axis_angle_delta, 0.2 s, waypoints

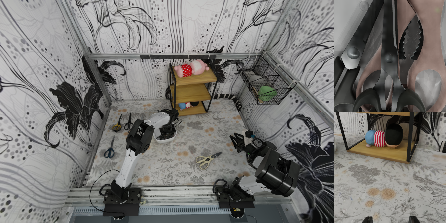R 293 -362 133, 87 47 -16, 48 -88 -2, 35. L 355 54 25, -5 -3 -100, 31 -95 2, 18. Camera -128 62 893, 64 -1 -77, -1 -100 -1

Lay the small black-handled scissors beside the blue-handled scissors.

right position: 0.0 0.1 0.0; rotation: -0.61 -0.15 0.78 0.6; gripper: 3.6
left position: -0.1 0.0 4.2; rotation: -0.43 0.87 0.22 0.1; gripper: 0.0
